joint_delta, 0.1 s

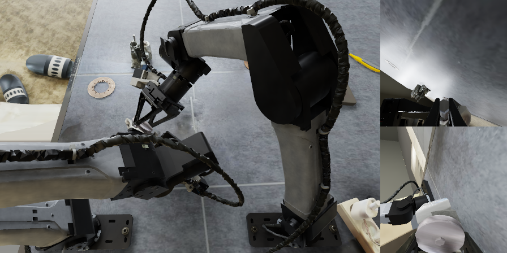R joints 35 124 91 -64 -58 -11, 235 107 94, -54 66 -52, 35 -38 -85, 55. L joints -68 73 33 -34 -37 68, 178 56 65, 64 1 -77, -59 65 -48, 13. Camera -43 9 554, 50 -2 -87, -1 -100 1

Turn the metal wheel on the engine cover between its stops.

R503500506495512528459 L500506501505503498487
